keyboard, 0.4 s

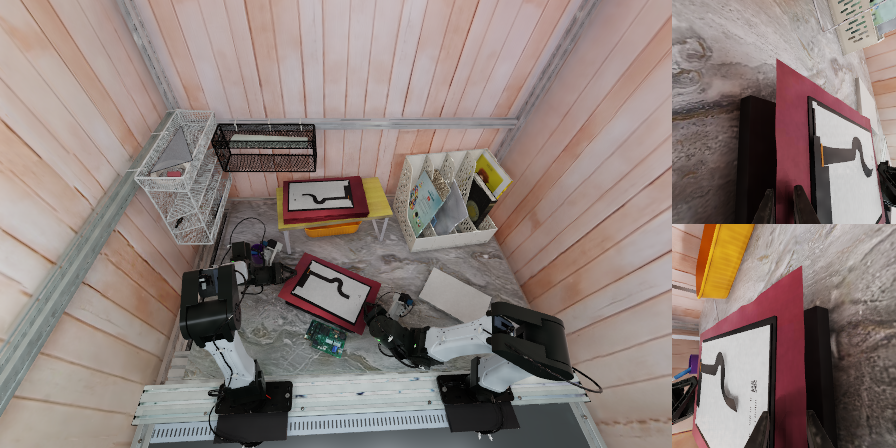R 117 834 333, -35 51 79, 55 79 -26, 22. L -132 831 449, 80 50 34, 59 -76 -27, 12. Camera 896, 1 78 63, 100 -2 0

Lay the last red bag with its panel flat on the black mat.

R> a1 f10 x3 L> f12 w1 x3
